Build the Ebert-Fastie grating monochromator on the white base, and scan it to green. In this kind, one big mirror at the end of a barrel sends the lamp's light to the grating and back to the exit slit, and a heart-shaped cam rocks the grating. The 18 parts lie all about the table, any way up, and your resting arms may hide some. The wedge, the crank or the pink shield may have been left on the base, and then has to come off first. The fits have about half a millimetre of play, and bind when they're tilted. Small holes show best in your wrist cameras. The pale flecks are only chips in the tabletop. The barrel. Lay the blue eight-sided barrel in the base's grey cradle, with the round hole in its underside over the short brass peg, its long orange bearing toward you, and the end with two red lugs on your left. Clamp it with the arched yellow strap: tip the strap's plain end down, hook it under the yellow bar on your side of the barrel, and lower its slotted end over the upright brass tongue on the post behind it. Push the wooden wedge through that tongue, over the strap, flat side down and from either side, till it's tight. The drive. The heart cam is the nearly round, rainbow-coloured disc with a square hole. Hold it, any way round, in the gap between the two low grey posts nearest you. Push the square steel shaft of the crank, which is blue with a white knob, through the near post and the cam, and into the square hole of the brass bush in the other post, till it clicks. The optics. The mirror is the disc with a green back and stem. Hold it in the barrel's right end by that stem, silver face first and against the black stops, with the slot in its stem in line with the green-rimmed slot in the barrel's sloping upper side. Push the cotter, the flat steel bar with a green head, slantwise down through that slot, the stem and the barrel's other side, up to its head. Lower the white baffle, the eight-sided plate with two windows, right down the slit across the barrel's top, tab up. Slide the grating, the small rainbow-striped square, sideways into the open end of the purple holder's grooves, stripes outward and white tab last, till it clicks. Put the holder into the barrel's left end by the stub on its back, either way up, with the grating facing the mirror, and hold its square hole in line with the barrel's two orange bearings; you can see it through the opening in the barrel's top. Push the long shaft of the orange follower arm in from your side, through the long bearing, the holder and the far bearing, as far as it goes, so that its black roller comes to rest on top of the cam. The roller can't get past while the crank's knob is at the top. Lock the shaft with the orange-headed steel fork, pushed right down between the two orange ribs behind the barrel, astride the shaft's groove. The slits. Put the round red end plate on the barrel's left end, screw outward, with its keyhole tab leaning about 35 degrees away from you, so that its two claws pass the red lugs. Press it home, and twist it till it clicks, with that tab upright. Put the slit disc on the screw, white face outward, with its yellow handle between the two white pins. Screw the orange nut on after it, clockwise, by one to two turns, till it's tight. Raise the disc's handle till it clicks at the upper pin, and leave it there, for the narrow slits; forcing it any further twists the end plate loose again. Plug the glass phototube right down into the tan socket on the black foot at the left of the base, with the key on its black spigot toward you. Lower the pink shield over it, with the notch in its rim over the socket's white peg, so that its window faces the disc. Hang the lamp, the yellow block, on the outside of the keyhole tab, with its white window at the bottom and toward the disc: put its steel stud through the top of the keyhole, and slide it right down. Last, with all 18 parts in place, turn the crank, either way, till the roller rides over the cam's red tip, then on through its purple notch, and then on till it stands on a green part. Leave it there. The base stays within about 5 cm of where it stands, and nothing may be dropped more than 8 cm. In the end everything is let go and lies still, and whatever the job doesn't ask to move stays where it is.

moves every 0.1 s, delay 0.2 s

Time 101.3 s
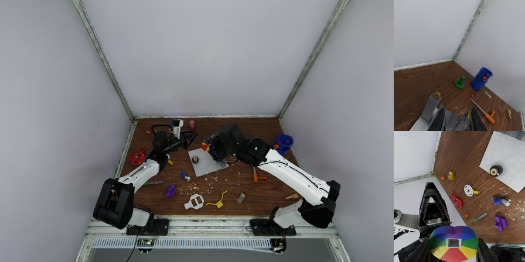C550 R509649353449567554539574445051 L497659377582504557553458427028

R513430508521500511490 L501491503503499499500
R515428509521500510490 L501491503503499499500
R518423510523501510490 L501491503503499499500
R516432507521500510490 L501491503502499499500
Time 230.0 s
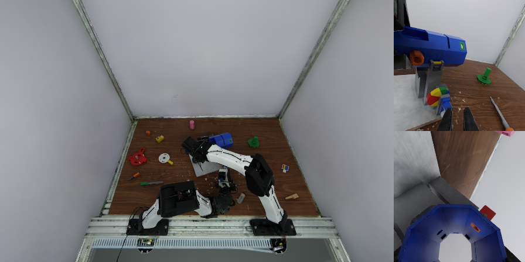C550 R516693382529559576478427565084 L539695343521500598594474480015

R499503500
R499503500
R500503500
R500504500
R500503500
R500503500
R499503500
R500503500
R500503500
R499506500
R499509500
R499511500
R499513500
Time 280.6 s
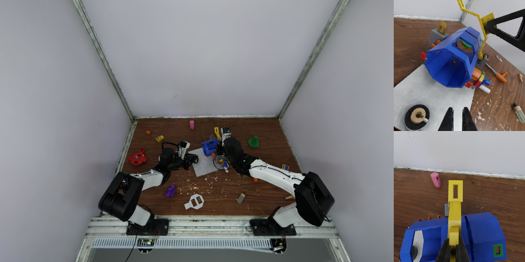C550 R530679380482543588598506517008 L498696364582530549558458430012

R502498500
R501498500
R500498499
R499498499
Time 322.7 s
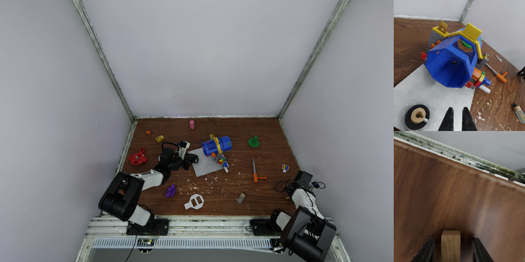C550 R632726319549586512530496405044 L498696364582530549558458430012

R499502504
R498502503
R498503502
R498503502
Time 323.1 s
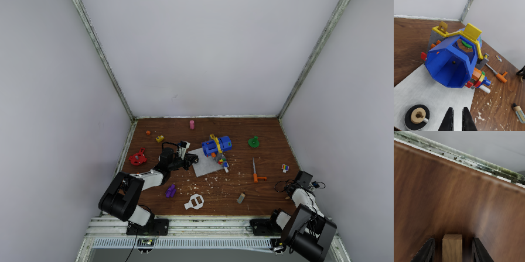C550 R633726319549586513530497405044 L498696364582530549558458430012

R498503501
R497503501
R497503501
R497503501
R497503501
R497502501
R498502501
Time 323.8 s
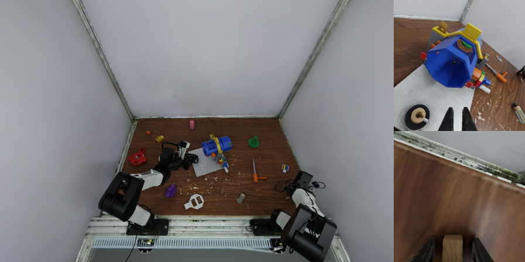C550 R633726319549586513530497405044 L498696364582530549558458430012

R499501501
R499501501500500501465
R499501501500501501465
R499501500500501501482
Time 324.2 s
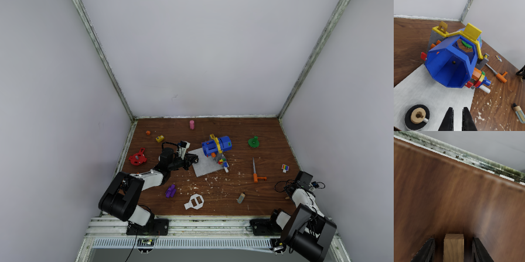C550 R633727320548587514530498405036 L498696364582530549558458430012

R500500500500501501490
R500500500500501501490
R500500500500501500490
hold
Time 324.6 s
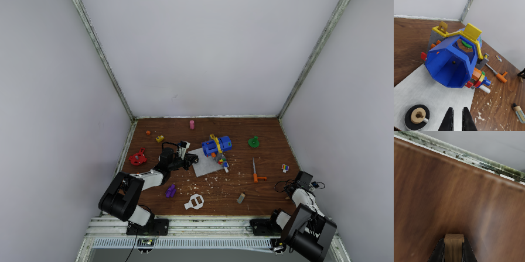C550 R633727320548587514530498405019 L498696364582530549558458430012

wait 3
R500495500 L499485499501499500512
R500489499 L499470499503498499512
R500484500 L498456499504497499507
R501483501 L499461501504497499500
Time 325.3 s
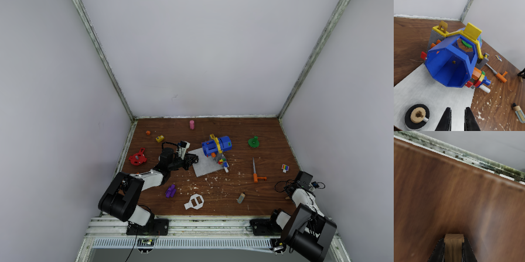C550 R632727319548587513530498405019 L497695363582530549558458430020

R502481502 L503464502503496498500
R502480501 L508469501501495498500
R502478501 L512463501502494498500
R502480502 L509464502503495498500
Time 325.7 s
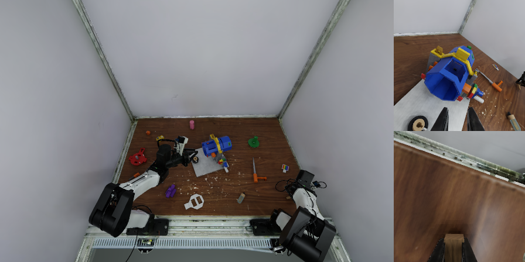C550 R632724319547587513529498404019 L497683364581525554559461429023

R501482506501499499490 L509461504504494497500
R501483509502498499490 L510462503503493496500
R501480514503497498490 L514458502503493495500
R501482514504497498490 L510463502503494495500
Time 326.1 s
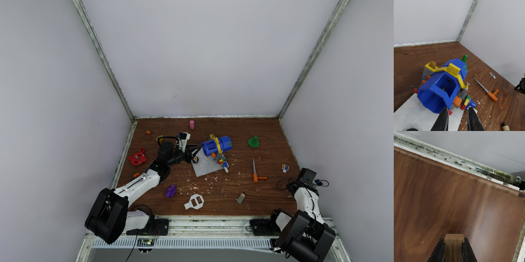C550 R632720320548587513530498405019 L501672364580521557560462430023

R500482517505497498490 L513463506503493495500
R499483519505497498490 L517465509502493495500
R499480523506496497490 L524462511503494494500
R498476531509495496490 L526475518502495496500
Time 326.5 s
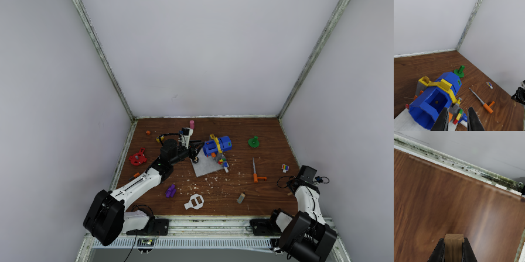C550 R632716323548586516532500405019 L507661365578515561561462431023

R496472538511494496490 L525491523500495498500
R498475533510495496490 L517499520499496499500
R497473536511495496490 L509496512501497499500
R495472538512495496490 L503489505502498498500
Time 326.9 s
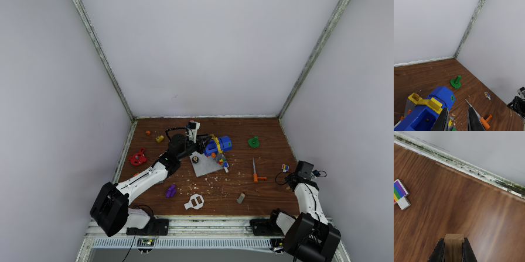C550 R630712331548584524538505408019 L515656369577512563562461432023

R492469543513494496490 L502485502503499497500
R489466545515494496490 L503486501503499497500
R488466544516494496490 L503488501503499498500
R486466544516494496490 L502488501503499498500
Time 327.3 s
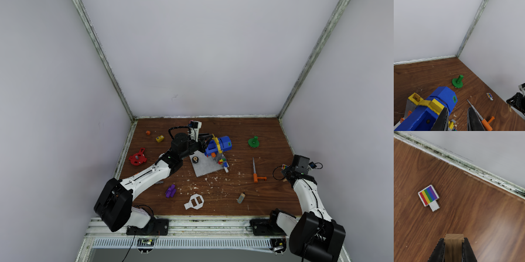C550 R627707341548581535545512412019 L516657371576513564563460434023

R492472533513496497490 L503488501503500498500
R490471533513496498490 L503488501503500498500
R486469535514496498490 L503488501503500498500
R479465541515494498490 L503488501503500498500
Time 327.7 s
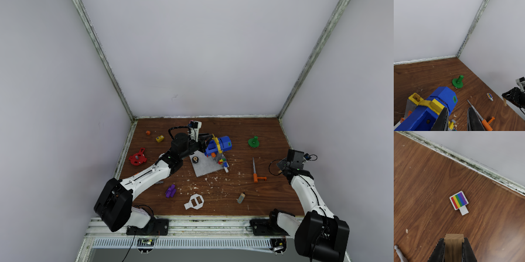C550 R622701351546576547552520417019 L516657371575513564564460434023

R486470532513496498490 L503488501503500498500
R486469530513496499490 L503488501503500498500
R483469531514496500490 L502490500503500498500
R475465537515494500490 L502494500
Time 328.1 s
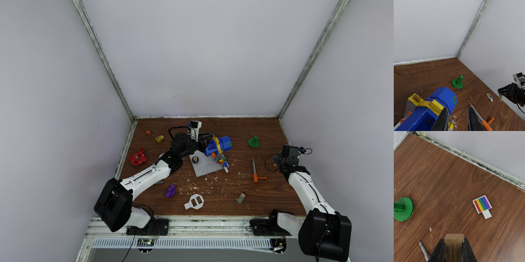C550 R616696359543571556557527423019 L516656371575513564563460434023

R481469530513496500490
R481468528514496501490
R478467527514496502490
R470464532515494502490
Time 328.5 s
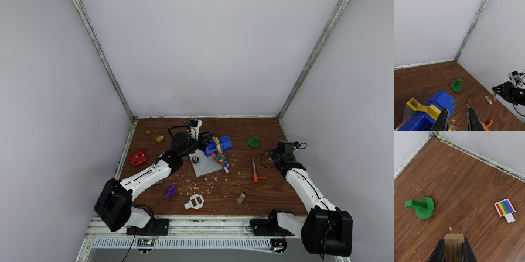C550 R609691367538567564562534429019 L517654371576510565563460433023

R478468526513495501490
R477468525514496502490
R475467524514495503490
R466463528515493504490
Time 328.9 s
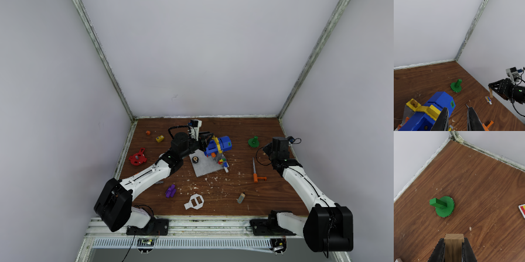C550 R602686373532562572565541436019 L517654371576510565563460433023

R475467523513495503490
R473466522514495504490
R470466520514495505490
R462463523515493506490
